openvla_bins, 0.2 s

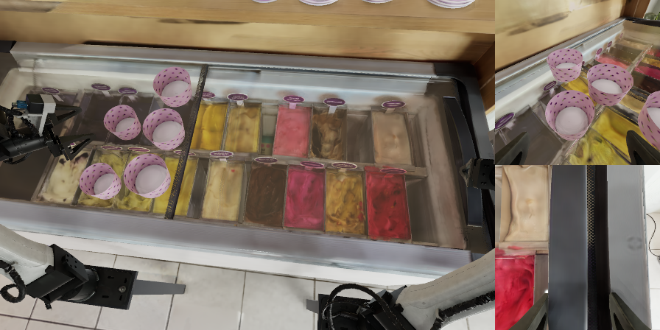R 572 16 720, 11 -9 99, 99 9 -10, 56. L -409 -104 717, 79 -38 48, 57 74 -36, 93. Camera 730, -5 -40 -91

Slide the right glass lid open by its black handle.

128 128 128 128 128 128 149 128 128 128 128 128 128 255
